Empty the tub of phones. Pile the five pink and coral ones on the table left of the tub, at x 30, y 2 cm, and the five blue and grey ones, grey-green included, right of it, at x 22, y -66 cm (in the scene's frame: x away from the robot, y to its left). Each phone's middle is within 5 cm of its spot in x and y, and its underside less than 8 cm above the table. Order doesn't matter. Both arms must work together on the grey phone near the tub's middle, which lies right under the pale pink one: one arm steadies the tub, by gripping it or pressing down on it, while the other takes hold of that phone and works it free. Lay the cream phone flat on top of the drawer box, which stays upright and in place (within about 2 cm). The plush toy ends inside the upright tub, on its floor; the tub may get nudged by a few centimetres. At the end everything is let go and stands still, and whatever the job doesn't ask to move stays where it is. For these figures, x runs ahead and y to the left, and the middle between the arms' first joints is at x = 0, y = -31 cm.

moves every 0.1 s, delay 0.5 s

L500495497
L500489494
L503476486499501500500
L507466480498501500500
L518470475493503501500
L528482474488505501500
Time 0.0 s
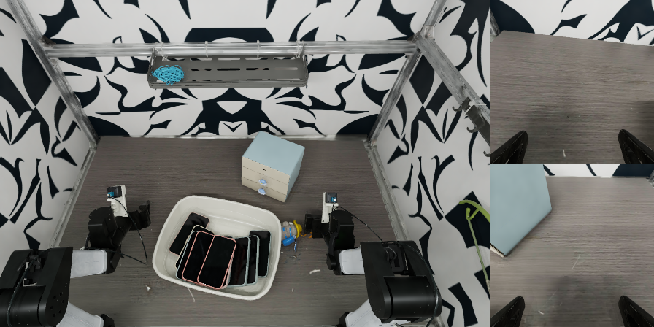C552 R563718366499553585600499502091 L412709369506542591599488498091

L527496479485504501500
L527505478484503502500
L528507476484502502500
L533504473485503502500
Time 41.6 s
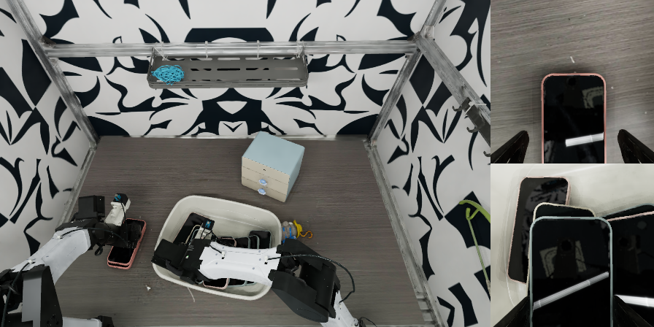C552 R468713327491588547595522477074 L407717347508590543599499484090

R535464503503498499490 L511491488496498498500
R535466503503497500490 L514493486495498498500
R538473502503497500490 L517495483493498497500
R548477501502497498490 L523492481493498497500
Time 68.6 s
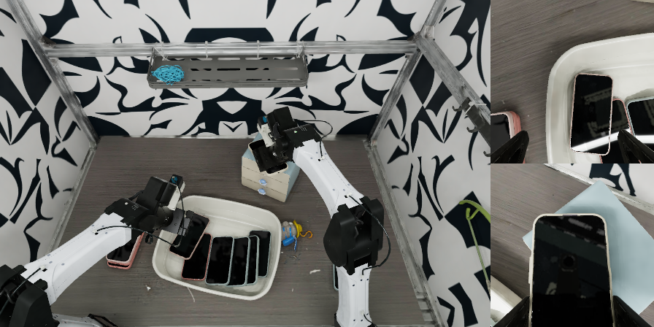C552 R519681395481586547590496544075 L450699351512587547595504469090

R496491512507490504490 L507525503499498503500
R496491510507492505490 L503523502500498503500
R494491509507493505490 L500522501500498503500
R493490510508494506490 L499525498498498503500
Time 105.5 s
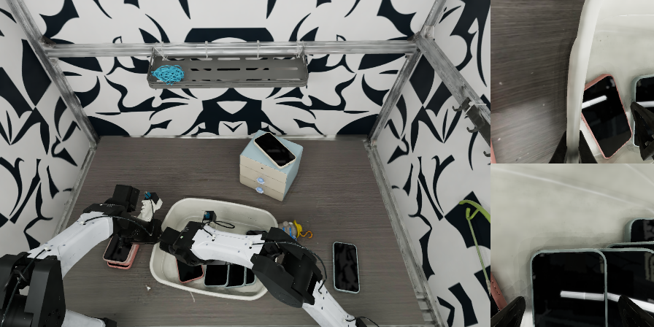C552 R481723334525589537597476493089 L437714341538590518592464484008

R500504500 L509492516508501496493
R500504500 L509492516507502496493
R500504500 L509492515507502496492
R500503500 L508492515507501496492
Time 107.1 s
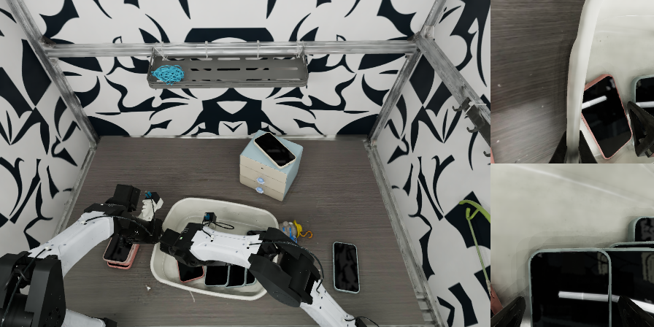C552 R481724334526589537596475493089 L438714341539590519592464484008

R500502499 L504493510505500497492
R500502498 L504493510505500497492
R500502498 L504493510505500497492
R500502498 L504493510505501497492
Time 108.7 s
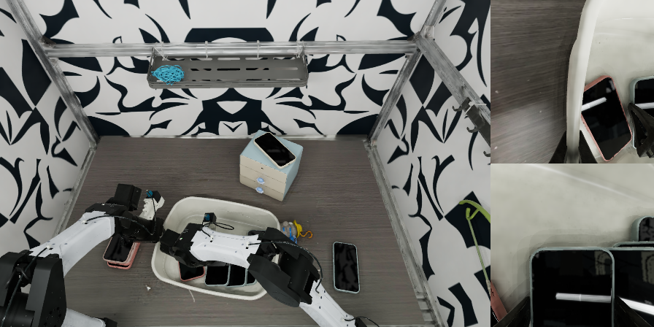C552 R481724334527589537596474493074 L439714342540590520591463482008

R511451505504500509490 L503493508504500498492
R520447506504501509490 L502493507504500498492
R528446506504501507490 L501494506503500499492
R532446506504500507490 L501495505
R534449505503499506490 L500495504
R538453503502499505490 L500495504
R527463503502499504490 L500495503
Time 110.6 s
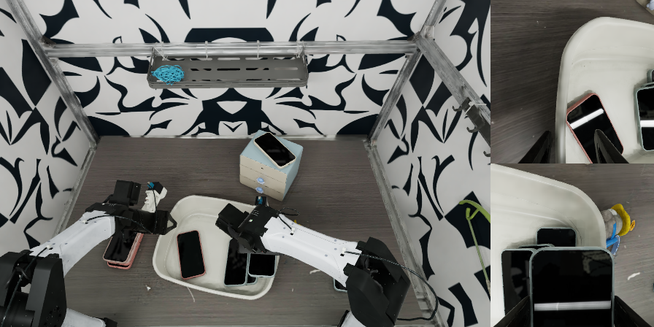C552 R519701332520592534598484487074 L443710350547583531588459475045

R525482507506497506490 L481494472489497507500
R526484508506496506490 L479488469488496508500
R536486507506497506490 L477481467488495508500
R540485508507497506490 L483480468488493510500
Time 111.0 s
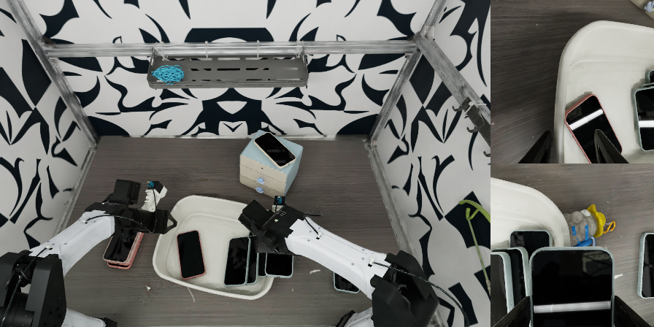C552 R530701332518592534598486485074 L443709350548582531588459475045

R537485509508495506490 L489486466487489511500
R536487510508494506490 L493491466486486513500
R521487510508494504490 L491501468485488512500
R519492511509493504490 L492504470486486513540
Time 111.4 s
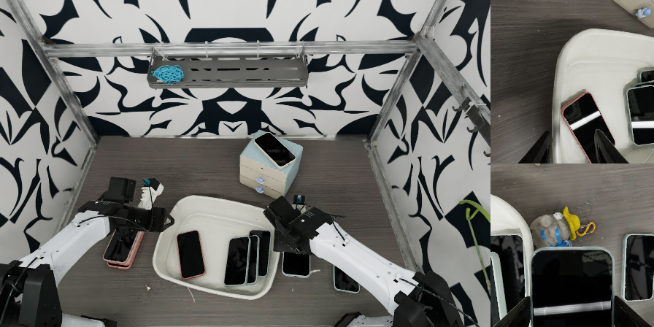C552 R540700332516593534598489484074 L442703349548581533588459475045

R521497513510493504490 L494508470487483514540
R532501513510495504490 L501505469489481515528
R522494514511495503490 L494505473490483514507
R517497517512493503490 L489514478491481515500
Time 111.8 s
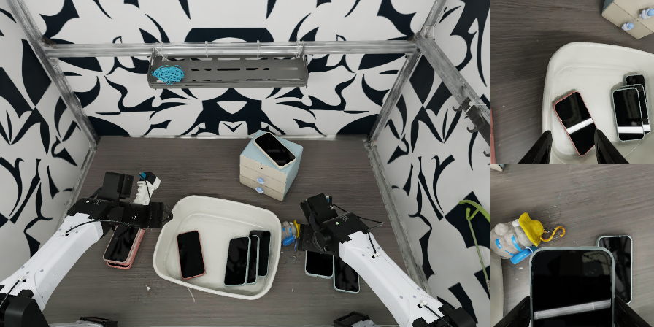C552 R557700331514593533598492479074 L445691347544581538590461479045

R517502519513493503490 L488525478492479517500
R525510518512495502490 L493531477493478518500
R518502519512495501490 L487530479493481517500
R513501522513493500490 L483538484494478518500
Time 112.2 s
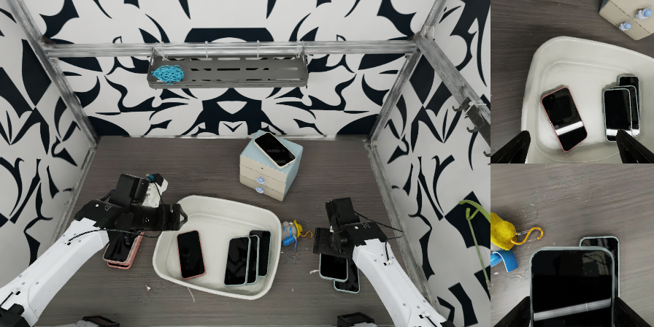C552 R567706330512594531597495478074 L453689342540583539592462486090

R512503523513494500490 L483546486495475519500
R514506520512495500490 L485551484495476521500
R511504518511496500490 L483549485496478520500
R507497521512495499490 L476540491499480519500
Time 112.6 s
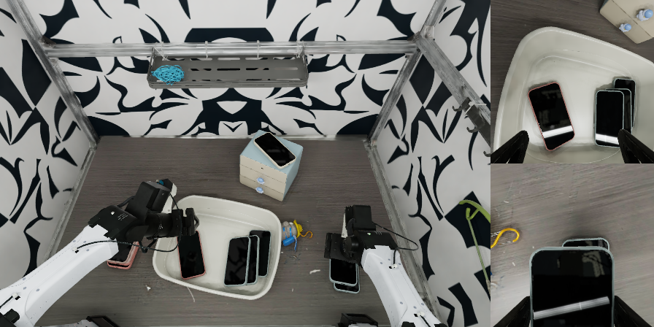C552 R574713329510594532598497478074 L460691338533585542594466497090

R504493522512495499490 L472535492499482518500
R503492521512496499490 L471531492499485518500
R503490519511497499490 L470526492499488517500
R502491516509498499490 L468523491498491517500
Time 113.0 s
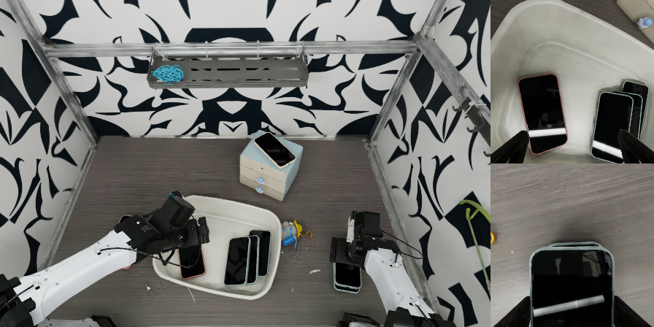C552 R578720329508594532598499480074 L465701336521588543595471512090

R502491514508498499490 L466521491498493517500
R501493512507498500490 L466522491497494518500
R501494510506498500490 L466523489496495518500
R501494510506498500490 L466523489496495518500
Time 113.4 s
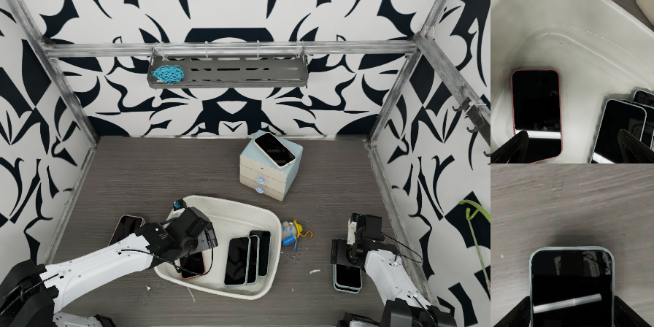C552 R578723330507594534598500482074 L467707336515587546594472522090

R501495510506498500490 L466523488496495518500
R501495509506498500490 L466521488496496518500
R501495510506498499490 L466519488496496518500
R501494510506498499490 L466517488496496518500
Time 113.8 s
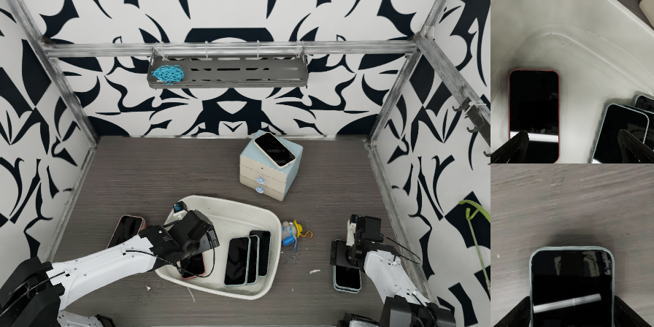C552 R578724330506594533598500482074 L467709336514587548593471524090

R501494510506498499490 L466516489496496518500
R501494509506498499490 L465517488496496518500
R501494510506498499490 L465517488496496519500
R501494509506498499490 L465517488496496519500
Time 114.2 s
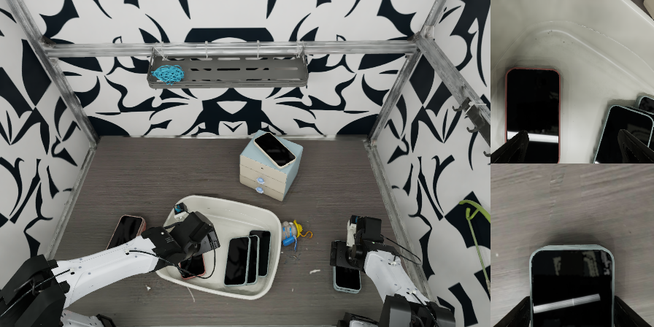C552 R578724330506594534598501482074 L468711336514587548593471525090

R501494509506498499490 L465517488495496519500
R501494509506498499490 L465517488495496519500
R501494510505498499490 L465516488495496518500
R501494509505498499490 L465515488496496518500
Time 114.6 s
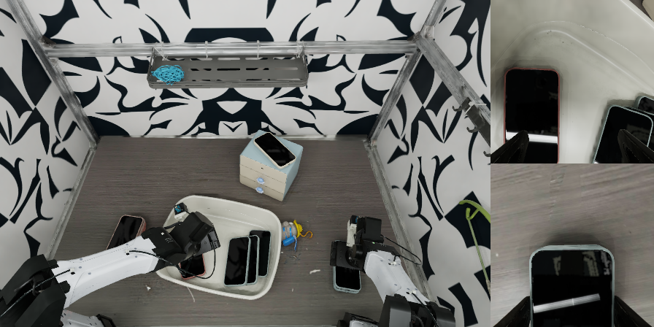C552 R578724330506594534598500482074 L468711336514586548592471525090

R501494510505498499490 L465515488496496518500
R501494510505498499490 L465515488496496518500
R501494510505498499490 L465515488496496518500
R501494509505498499490 L465515488496496518500
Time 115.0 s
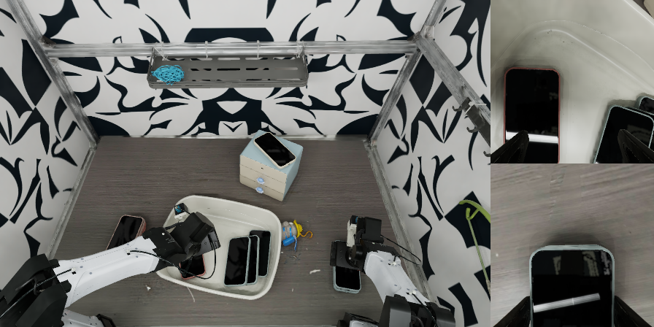C552 R578724330506594534598500482074 L468711336514587548593471525090

R501494509505498499490 L467514488495497517500
R501494509505498499490 L471512489495497515500
R501494510505498499490 L476509490496498513500
R501494509505498499490 L479508491496498511500
R501494510505498499490 L480508492496499510500
R501494509505498499490 L482508491496499510500
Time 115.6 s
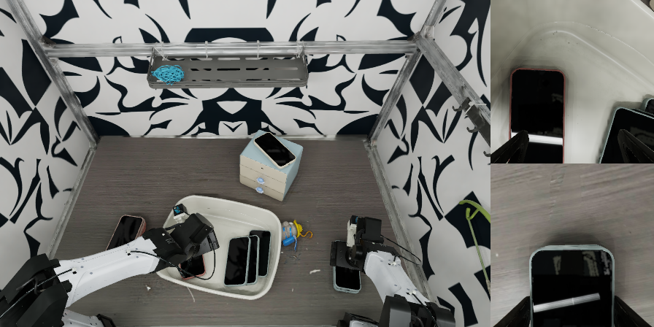C552 R578724330506594534598500482074 L465712336509587548593476526090

R501494509505498499490 L482507491496499510500
R501494509505498499490 L482507492496499509500
R501494509505498499490 L482507492496499509500
R501494509505498499490 L483507492496499509500
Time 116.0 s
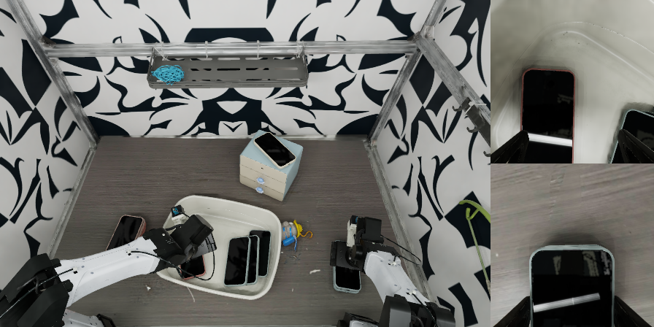C552 R578724330506594534598500482074 L464713336506587548594478527090

R501494509505498499490 L483507492496499509500
R501494510505498499490 L483510494496500510500
R501494510505498499490 L484513497495502510500
R501494510505498499490 L484515500495503510500
R501494510505498499490 L487514502495505510500
R501494509505498499490 L487514500495504509500
R501494509505498499490 L487514497494503509500
R501494509505498499490 L488512495494502508500
R501494509505498499490 L487511494494501508500
R501494510505498499490 L486511494494501508500
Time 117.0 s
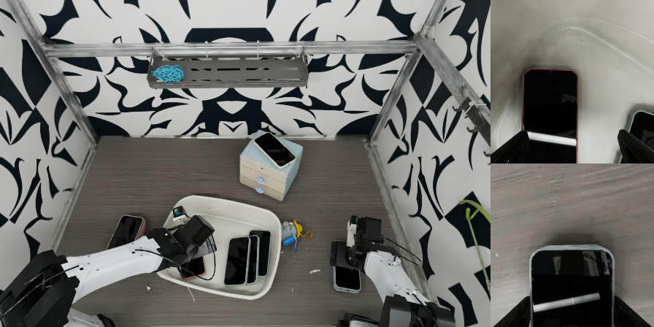C552 R578724330506594534598500482074 L463716336504588547595482525090

R501494510505498499490 L486511494494501508500
R501494509505498499490 L486509494495501508500
R501494509505498499490 L487507495496501507500
R501494509505498499490 L487505495496501507500
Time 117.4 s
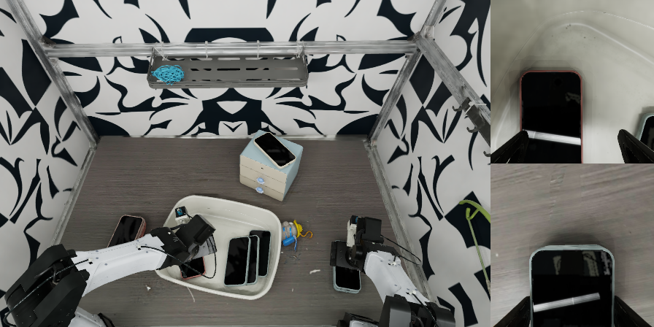C552 R578724330506594534598500482074 L462719336502590544596486524090

R501494509505498499490 L487504495496501507500
R501494510505498499490 L486505494496500507500
R501494509505498499490 L487504494496500507500
R501494510505498499490 L487504494496500507500
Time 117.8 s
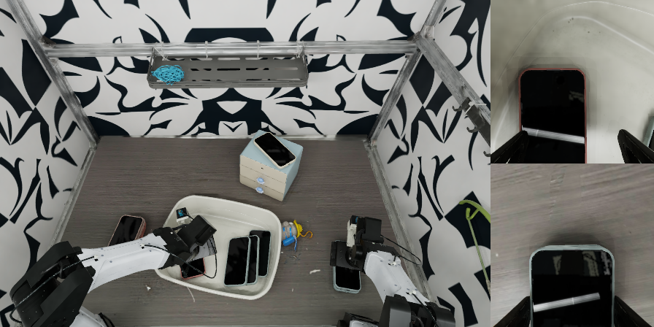C552 R578724330506594534598500482074 L462721336501590543596487524090

R501494509505498499490 L486504494496500507500
R501494509505498499490 L486504494496500507500
R501494509505498499490 L487504494496500507500
R501494509505498499490 L487504494496500507500
R501494509505498499490 L486504494496500507500
R501494509505498499490 L486504494496500507500
R501494509505498499490 L487504494496500507500
R501494510505498499490 L487504494496500507500
R501494509505498499490 L487504494496500507500
R501494509505498499490 L487504494496500507500
R501494509505498499490 L486504494496500507500
R501494509505498499490 L487503495496500506500
R501494510505498499490 L489502496497500505500
R501494509505498499490 L490501497498500505500
R501494509505498499490 L492501497498500504500
R501494509505498499490 L492501497498500504500
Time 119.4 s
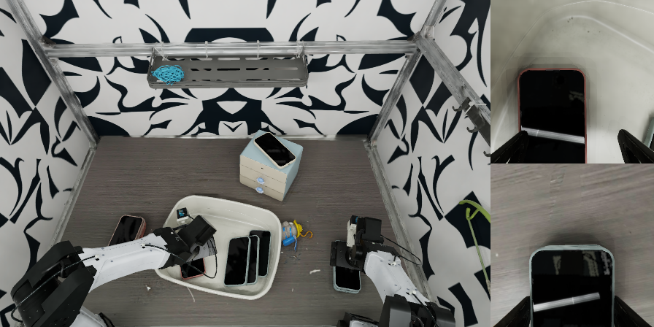C552 R578724330506594534598500482074 L462721336501591542597488523090

R501494509505499499490 L492501497498500504500
R501494509505499499490 L492501497498500504500
R500494508505499499490 L489505496497500505500
R501493507504499500490 L489507496497500506500
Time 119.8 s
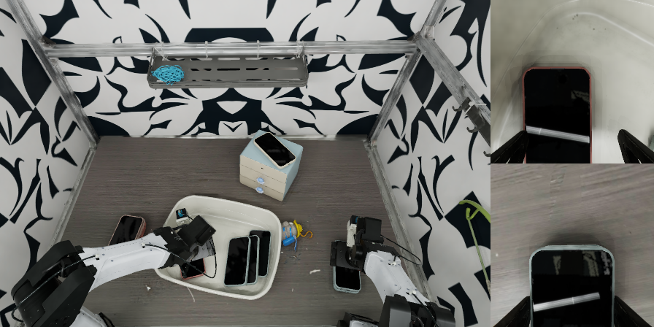C552 R578724330506594534598500482074 L461722336500591541597490524090

R501493507504499500490 L490507496497500505500
R501493507504499500490 L491508496497500505500
R500493507504499500490 L492508496497499504500
R500493507504499500490 L492508497497499504500
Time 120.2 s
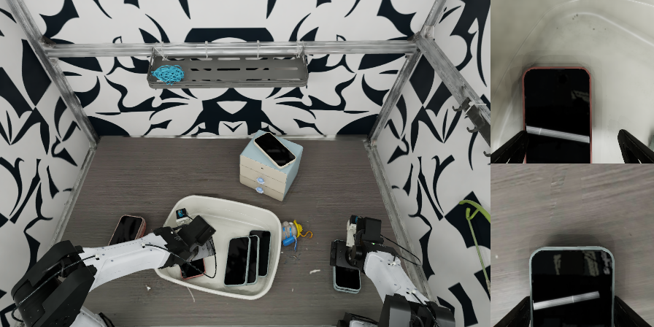C552 R578725330506593535598500483074 L461722335499591541597491524090

R500493507504499500490 L492508496497499504500
R500493507504499500490 L493508496497500504500
R500493507504499500490 L494506497498500503500
R500493507504499500490 L495504497499500503500
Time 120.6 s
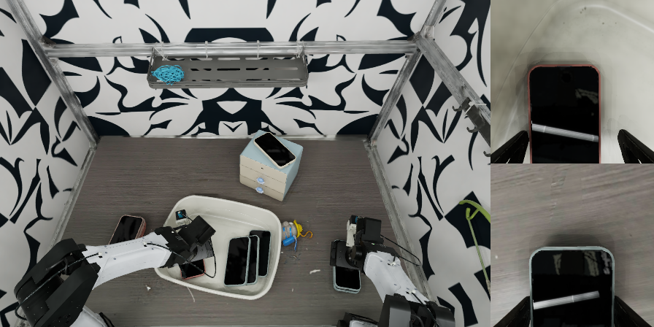C552 R578725330506593535599500483074 L459724335496592539597494524090

R501493506504500500490 L495502498
R501494505503500499490 L495502498
R501494505 L495502498
R501494504 L495502498
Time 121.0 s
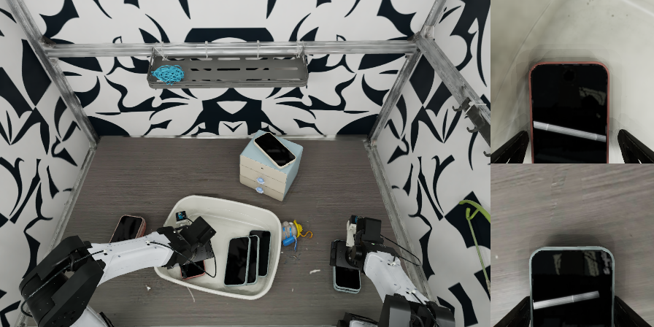C552 R578725330506593535599500483074 L458726334494593537597497524090

R502494504 L495502498
R502494504 L495502498
R502494504 L495502498
R501494504 L496502497
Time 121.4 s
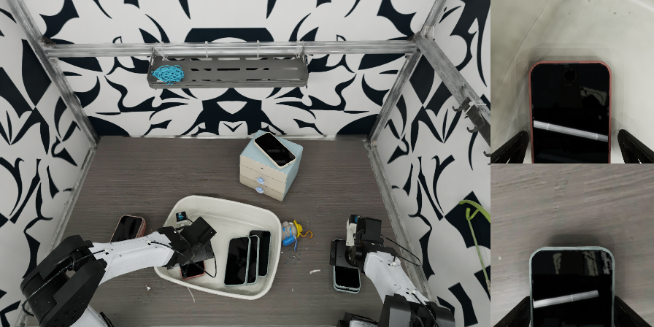C552 R578724331505593536599501484074 L458726334494593536597497524090

R501494504 L497502498
R502494504 L497501498
R502494504 L498501498
R502494504 L498501498
R501494504 L498501498
R501494504 L498501498
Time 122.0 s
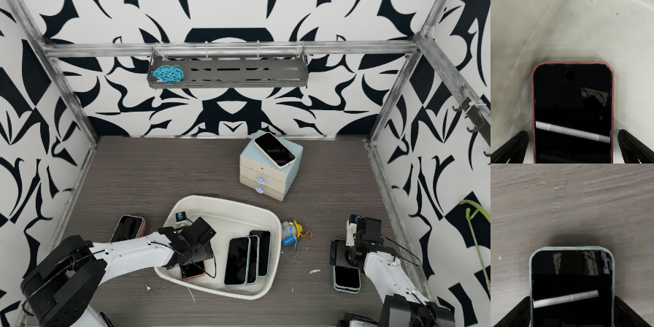C552 R578724331505593536599501484074 L458726334493593537597498524090

R501494504 L498501498
R502494504 L498501498
R502494504 L499501499
R502495504
R501496504
R501496504
R502496504
R502496503
R502496503
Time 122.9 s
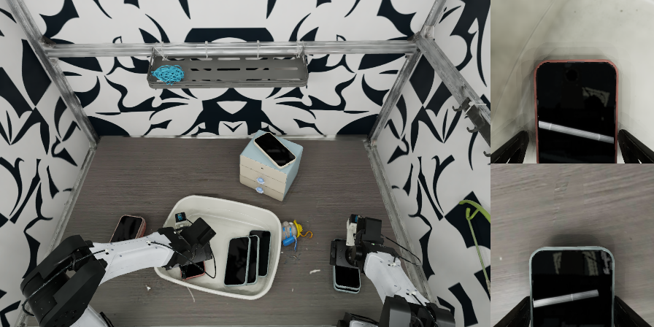C552 R578724331505593537599501484074 L457727334492593536597499524090

R501496504502500499517 L500500500500500500460
R501496504502500499517 L500500500500500500460
R502496503502500499516 L498500499499500500460
R501497502 L498500499500500501460
R501498500 L498500499500500501460
hold
R501494501502500500500 L501494501501500499490
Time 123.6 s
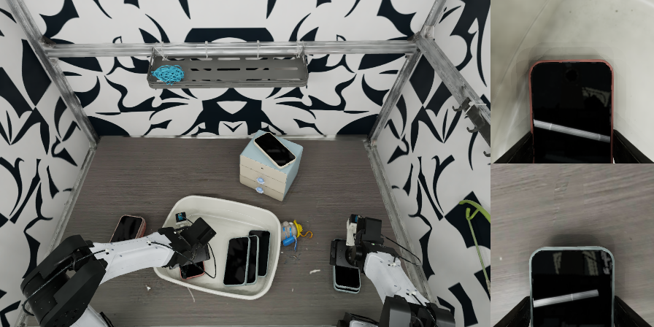C552 R578724332506592538599501484089 L457727334493593536597498524074

R501489503504500499500 L504487502503500497490
R495474505508500497500 L509473505506500495490
R489463506511500496500 L514458507508501492490
R472455502507500495500 L514437510508503492490
R459453498502502494500 L516422512508506493490
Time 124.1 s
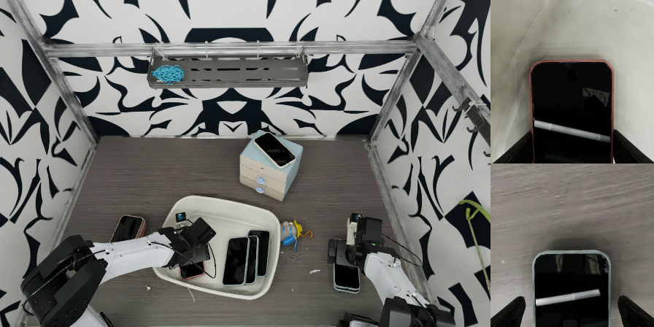C552 R578723332506592539599500484089 L457727334493593536597498524074

R457465492497505494500 L508426511506508495490
R466478486494509494500 L497438505503509498490
R475487483493512493500 L487452500500509500490
R488493486493512494500 L488465499499508500490
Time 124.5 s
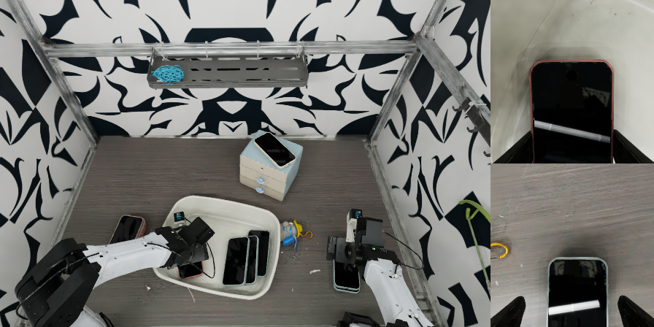C552 R574712336507585552599499488089 L457721333494593537597497524074

R485494489495511494500 L484470504500508499490
R482495490497511493500 L479472507502509497490
R471495490497508492500 L472472511503510496490
R480495493499508493500 L481474510504509495490
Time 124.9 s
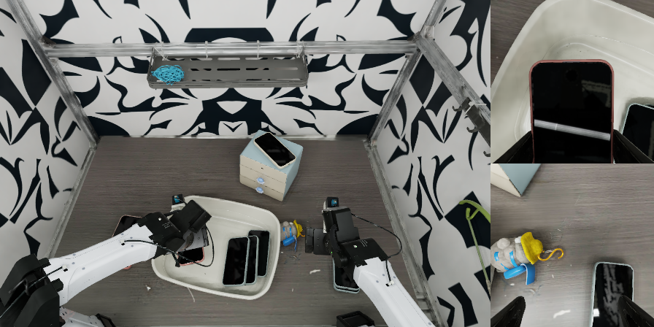C552 R556701336507585553600495494089 L458702336498591541598494517074

R483496494500509493500 L480480509504510496490
R480497494500509493500 L477487509503511497490
R471497495500507492500 L470488511504512497490
R479497496500507493500 L477487511505510497490
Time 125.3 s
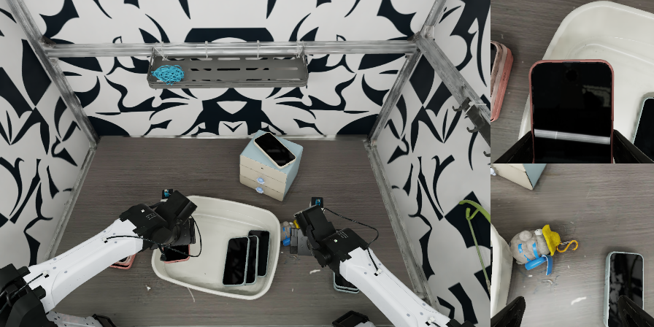C552 R545700334511586549599491494089 L448697337497592538599498513074

R482497496501508493500 L480488512506512497490
R480497495501507492500 L479490514506513496490
R471497495501505491500 L471492516507513496490
R479498496501505492500 L479489517508511497490
